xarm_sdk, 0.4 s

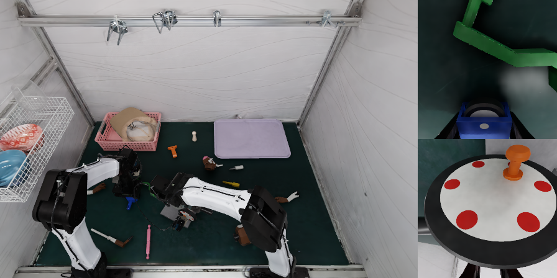R 250 -18 122, 46 -22 -86, 47 88 2, 24. L 307 264 16, -1 2 -100, -11 -99 -1, 48. Camera -125 -61 900, 65 -1 -76, -1 -100 0
right.set_servo_cartesian([250.1, -17.7, 122.1, 178.6, 30.4, 151.4])
right.set_gripper_position(224)
left.set_servo_cartesian([306.6, 263.7, 16.2, -179.2, 0.6, -6.2])
left.set_gripper_position(448)

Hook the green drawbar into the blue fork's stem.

right.set_servo_cartesian([248.6, -14.7, 121.5, 178.2, 29.7, 151.4])
right.set_gripper_position(236)
left.set_servo_cartesian([298.1, 266.3, 35.7, -179.0, 2.5, -3.4])
left.set_gripper_position(32)
